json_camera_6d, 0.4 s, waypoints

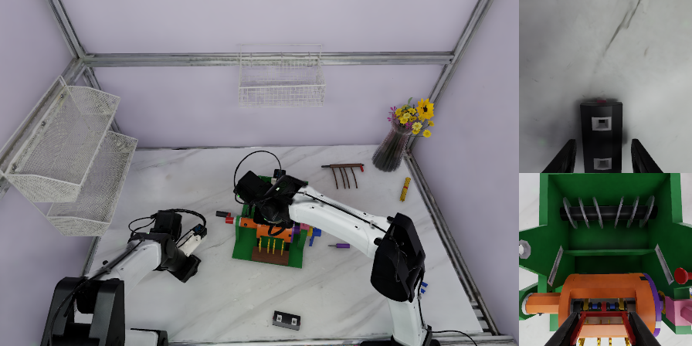R 44 120 852, 7 21 98, 99 13 -10, 43. L -213 275 882, 14 46 87, 82 44 -37, 51. Camera 878, 0 -64 -77
{"right": {"position": [0.044, 0.120, 0.852], "rotation": [0.145, -0.970, 0.197, 0.987, 0.128, -0.096], "gripper": 0.043}, "left": {"position": [-0.213, 0.275, 0.882], "rotation": [0.555, -0.769, 0.317, 0.819, 0.441, -0.366], "gripper": 0.051}}

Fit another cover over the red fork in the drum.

{"right": {"position": [0.043, 0.122, 0.855], "rotation": [0.142, -0.969, 0.201, 0.987, 0.124, -0.101], "gripper": 0.000}, "left": {"position": [-0.213, 0.277, 0.886], "rotation": [0.545, -0.772, 0.327, 0.827, 0.429, -0.364], "gripper": 0.052}}
